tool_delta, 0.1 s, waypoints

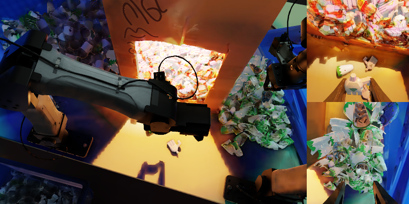R 351 574 324, -4 99 13, 99 3 11, 45. L 29 606 250, 7 89 45, 99 -11 5, 36. Camera 717, 0 90 43, 100 0 0

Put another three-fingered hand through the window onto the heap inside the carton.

R500499500500502500501 L546526522498515506494
